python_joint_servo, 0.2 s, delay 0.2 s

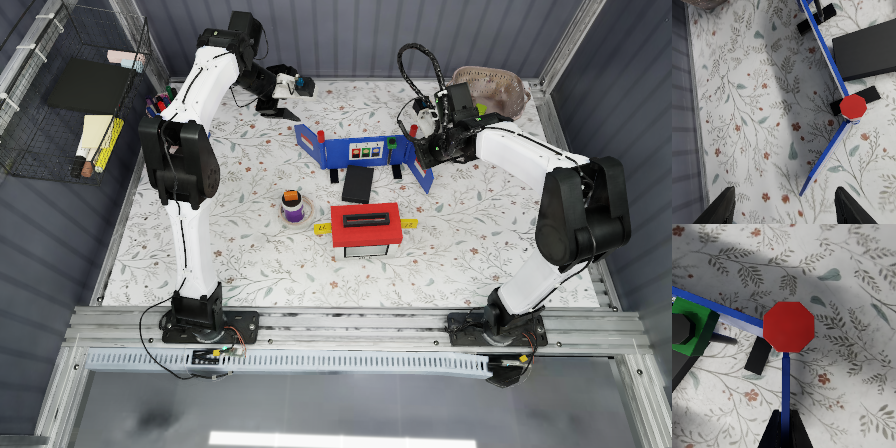R joints 18 95 67 -31 -3 -7, 389 -167 108, 48 23 -85, 43 -90 0, 4. L joints -10 124 122 -67 36 96, 471 126 182, 20 -61 -76, -88 23 -42, 60. Camera -196 23 840, 47 2 -88, 1 -100 -1
right.servo_j([0.320, 1.651, 1.165, -0.538, -0.054, -0.115])
right.gripper.move(0.004)
left.servo_j([-0.168, 2.168, 2.134, -1.166, 0.622, 1.675])
left.gripper.move(0.060)

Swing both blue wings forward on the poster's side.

right.gripper.move(0.000)
left.servo_j([-0.175, 2.239, 2.122, -1.200, 0.678, 1.723])
